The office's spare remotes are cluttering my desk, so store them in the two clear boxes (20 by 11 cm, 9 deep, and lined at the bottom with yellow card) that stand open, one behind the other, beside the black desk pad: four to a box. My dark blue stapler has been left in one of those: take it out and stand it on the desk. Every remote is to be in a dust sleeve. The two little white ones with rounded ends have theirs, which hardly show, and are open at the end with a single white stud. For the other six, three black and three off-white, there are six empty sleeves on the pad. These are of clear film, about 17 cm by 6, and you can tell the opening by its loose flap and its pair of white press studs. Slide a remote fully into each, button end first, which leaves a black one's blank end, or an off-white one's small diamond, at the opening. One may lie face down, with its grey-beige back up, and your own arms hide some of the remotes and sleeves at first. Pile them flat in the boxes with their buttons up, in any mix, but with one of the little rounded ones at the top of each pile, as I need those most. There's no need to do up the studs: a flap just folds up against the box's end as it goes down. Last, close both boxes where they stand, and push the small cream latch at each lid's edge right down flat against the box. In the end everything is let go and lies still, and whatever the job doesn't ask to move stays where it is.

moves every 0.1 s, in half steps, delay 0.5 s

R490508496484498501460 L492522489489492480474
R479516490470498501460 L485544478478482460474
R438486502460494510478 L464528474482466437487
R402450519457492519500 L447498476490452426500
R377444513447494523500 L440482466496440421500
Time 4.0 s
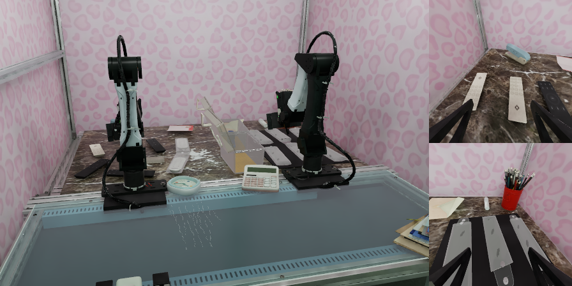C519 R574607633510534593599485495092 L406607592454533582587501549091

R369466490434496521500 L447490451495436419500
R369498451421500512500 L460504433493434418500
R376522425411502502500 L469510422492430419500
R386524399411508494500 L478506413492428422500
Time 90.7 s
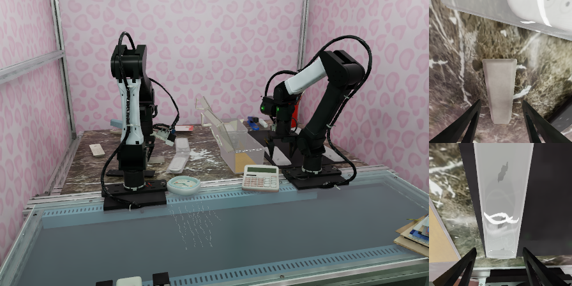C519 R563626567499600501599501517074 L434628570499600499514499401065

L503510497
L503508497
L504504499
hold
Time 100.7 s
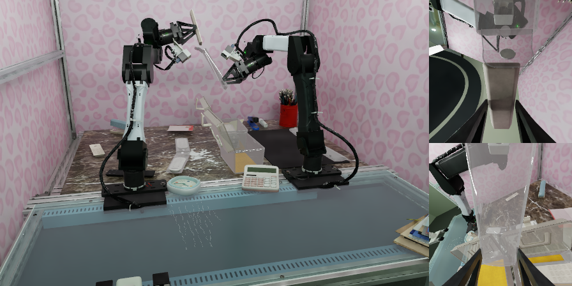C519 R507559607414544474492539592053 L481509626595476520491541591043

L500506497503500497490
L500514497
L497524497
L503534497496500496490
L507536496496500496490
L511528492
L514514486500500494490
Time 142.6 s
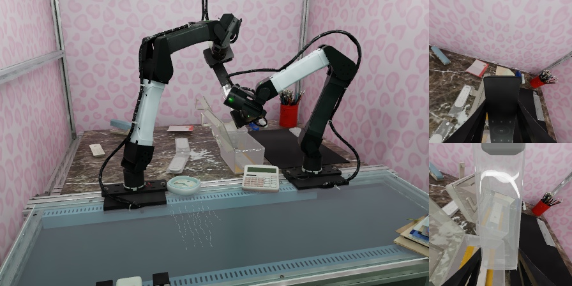C519 R526590582486540591590467528054 L501542612490549587590468529045

L499504499
hold
hold
L504504496
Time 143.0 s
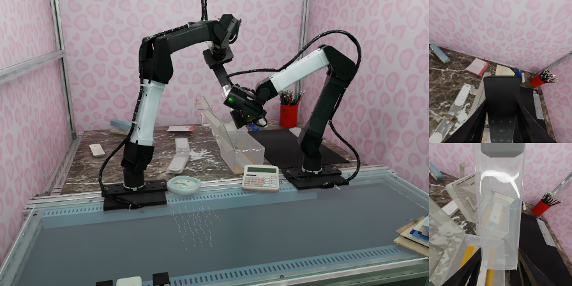C519 R526590582486540591590467528054 L501544612491551585590468529045

L510510493500502497490
L516520488
L517532483502500496490
R500496503 L523536475
R500490503504500504490 L528534468507498496490
R501488504506502503490 L529534464509498497490
R500488503506500503490 L529536464507498499490
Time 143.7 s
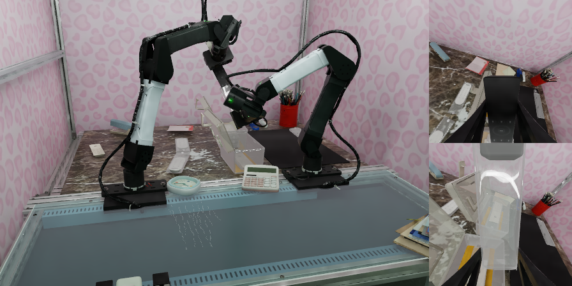C519 R526591582486541590590466529054 L501546612490552585590468530045

R498488504506502503490 L523532467504500499490
R500488503506500503490 L519528471501502501490
R501490504 L510514479
R501490504 L505506485
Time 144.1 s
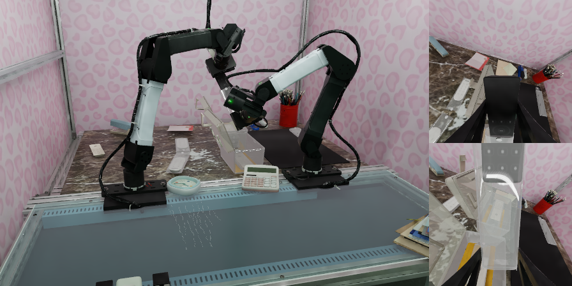C519 R526592582486543589589467530054 L504553608490552585590468530045

R501490504 L502502487
R501492501 L500502489
R501494501 L500504489500500500516
R501496501 L500504489500500500516
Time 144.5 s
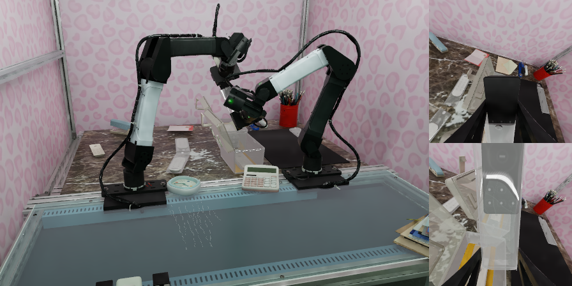C519 R526592582486542589590467530054 L508558604490552585590469530045

L500504492500502500514
R500506497 L497498494
R499512496493498498490 L497492497
R499512496493498498490 L499492499
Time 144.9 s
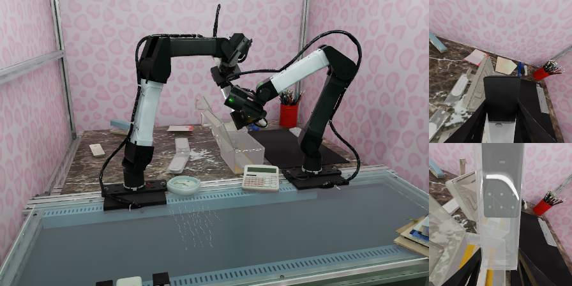C519 R526591582485541590590467530054 L508558604490551585590468530045

R499510496494498500490 L492482489497500503500
R499510496494498500490 L483474480496500507500
R499510496493498498490 L472444468494500508500
R499510496 L465414461497502508500
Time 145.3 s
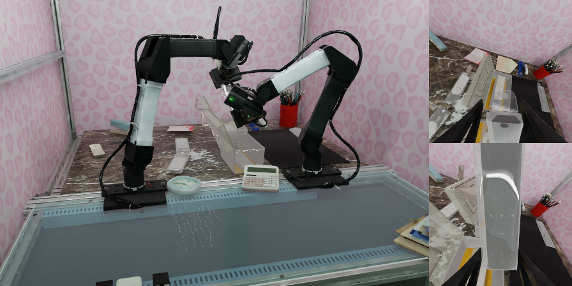C519 R526589583486538591590467527054 L508560603490552585590469530059

R499508496 L433400476495504513500
R497504497 L403406491491504520500
R505512482473496492490 L372450523480502528500
R512518466448494483490 L352492551471498533500
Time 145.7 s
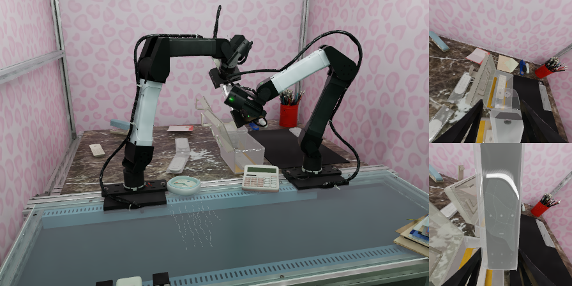C519 R526589583486538591590467527054 L507558601489554584591472530059

R511502442421498490490 L349538559461498537500
R513492424405502497490 L359560558455502534500
R525504407397512496490 L369572554453504529506
R532524395394516494490 L373582555451506524506
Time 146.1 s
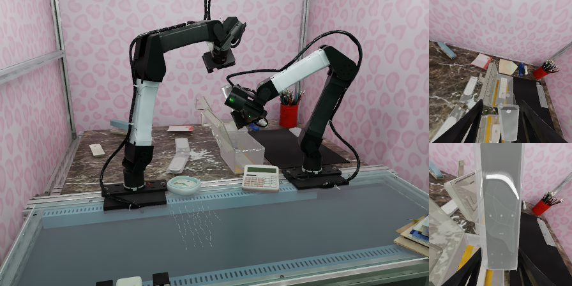C519 R526591582486543589589467530054 L496542599488553584592475529059

R534552385393522486490 L372594551450506520500
R529564380394528485490 L372598545450508515500
R522558407421526484490 L371596535452508507500
R516548435444520485490 L371598527452508502500
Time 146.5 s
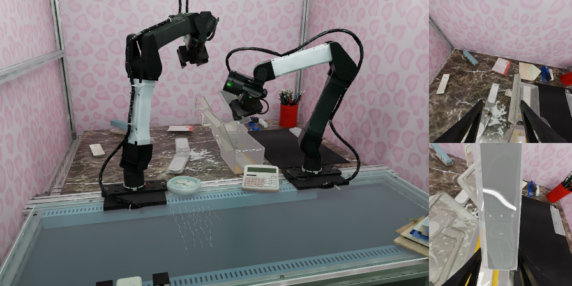C519 R524585574482573566590485541054 L468546609474564572592494538062

R511528462468512489490 L371602518455506496500
R506514480480506494490 L371602513456506492500
R505506487489502497490 L371604504459506486500
R504504493492502497490 L373606497461506482500
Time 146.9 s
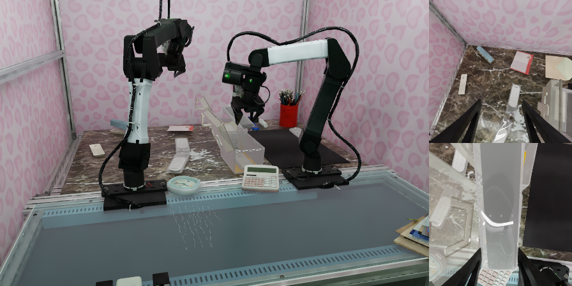C519 R527592560492596527595499533054 L444558616466576555591511541065

R503504494494500497490 L376608489462506478500
R504504496496500496490 L379608483467506474500
R504504496 L383610476469506471500
R504502499 L386614468472506468500
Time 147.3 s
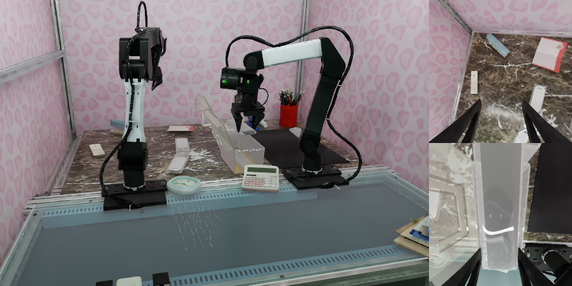C519 R528595556495599516596500528054 L420573617467587537590517541065

L392620462477504464500
L396626461481502463500
L419614464484498469500
L441600468485496476500
